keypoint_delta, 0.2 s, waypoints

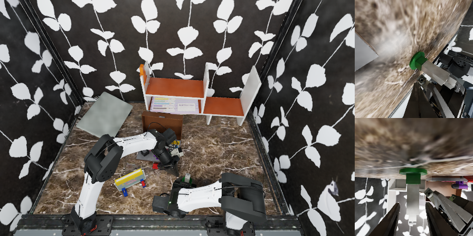R 58 813 309, 22 52 83, -97 3 24, 50. L 10 832 342, 54 69 -49, 68 -70 -22, 0. Camera 882, 1 76 65, 100 -2 0

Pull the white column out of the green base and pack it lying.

R501498502503502499494497502 L500500500500500500500500501
